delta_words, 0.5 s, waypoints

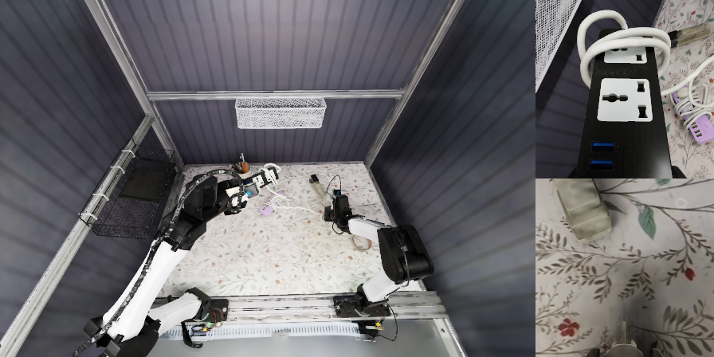R 311 869 488, 6 76 64, 100 -1 -9, 29. L -83 523 381, 51 41 75, 37 68 -63, 49. Camera 912, 0 78 63, 100 1 0

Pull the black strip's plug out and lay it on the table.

R left 2 down 3 near 3 tipnear 1 ccw 1 tipleft 1 open 16 L right 0 close 11
